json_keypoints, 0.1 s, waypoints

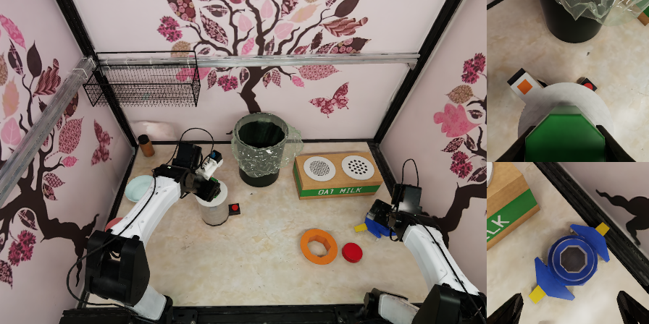R 268 -425 129, 47 -37 -80, -62 -79 1, 91. L 372 171 182, 44 -32 -84, -60 -80 0, 60. Camera -132 62 905, 65 0 -76, -2 -100 -1
{"right": {"points": [212.0, -379.9, 224.8, 302.2, -381.1, 128.3, 233.8, -468.3, 129.0]}, "left": {"points": [320.0, 209.2, 283.2, 348.6, 138.7, 182.3, 396.2, 202.4, 182.6]}}

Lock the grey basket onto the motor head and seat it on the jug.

{"right": {"points": [210.9, -379.8, 224.5, 301.9, -380.6, 128.5, 233.1, -467.8, 128.4]}, "left": {"points": [322.5, 209.3, 278.1, 340.6, 128.1, 176.2, 405.4, 214.0, 176.0]}}
